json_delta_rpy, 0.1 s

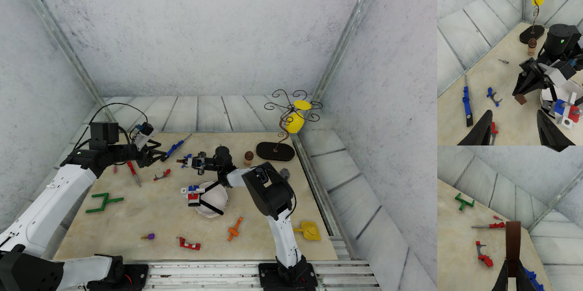R 400 92 165, 14 99 -1, 80 -11 58, 9. L 360 159 298, 53 -69 -49, -81 -58 -5, 46. Camera -55 -55 792, 66 -1 -75, -1 -100 0

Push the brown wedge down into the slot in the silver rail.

{"right": {"grip": 0.00}, "left": {"position": {"x": -2.1, "y": -1.3, "z": -5.9}, "rotation": {"roll": 4.6, "pitch": -3.8, "yaw": -5.0}, "grip": 0.48}}
